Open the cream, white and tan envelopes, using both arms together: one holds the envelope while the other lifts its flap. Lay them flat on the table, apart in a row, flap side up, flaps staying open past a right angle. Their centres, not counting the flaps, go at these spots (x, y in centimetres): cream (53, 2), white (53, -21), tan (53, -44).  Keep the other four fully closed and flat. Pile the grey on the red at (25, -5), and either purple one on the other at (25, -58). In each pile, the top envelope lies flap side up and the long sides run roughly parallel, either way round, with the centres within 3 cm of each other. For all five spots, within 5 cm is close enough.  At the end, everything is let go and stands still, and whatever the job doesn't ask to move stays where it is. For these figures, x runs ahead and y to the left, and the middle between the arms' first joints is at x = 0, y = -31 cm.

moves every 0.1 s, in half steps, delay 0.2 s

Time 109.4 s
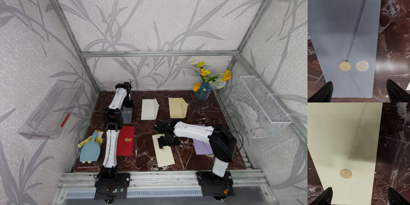C551 R518708332496599489599505515083 L444710406498600500600502495083

L504514501
L504514501
L504514501
L504514501
L504514500
L504516500
L504516500
L504516500
L504516500
L504516500
L504516500
L504516500
L504516500
L502516501
L502514501
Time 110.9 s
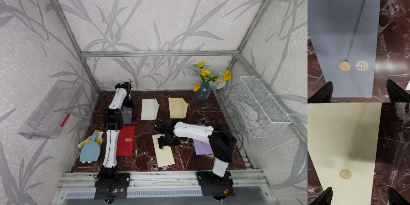C551 R518708332497599490599505515083 L444710406499600500600501495083

L500510500
hold
hold
hold
L499520502500498500500
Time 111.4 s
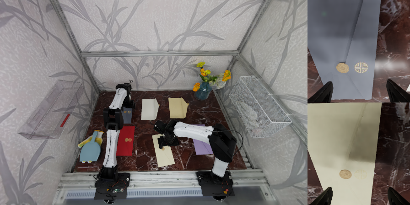C551 R518708332497599490599505515083 L444711406499600498600500496083

L499538502500496500500
L499542502
L499532504
L499520508504496500500
L500518504
L500526500498496499500
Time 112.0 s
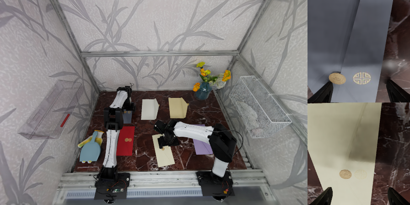C551 R518708332497599490599505515083 L444719404499600495600500496083

L500534496
L499540491494496500500
L498548489491496501500
L499566480485496501500
L498582471478496500500
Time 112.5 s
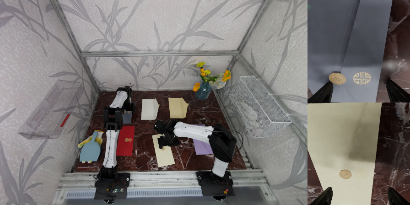C551 R518708332497599490599505515083 L444719404500600496600500496083

L498582471480496501494
L498582471480496501494
L498584471480496501488
L501584470478496500488
L501584470478496500488
L502582471478496500488
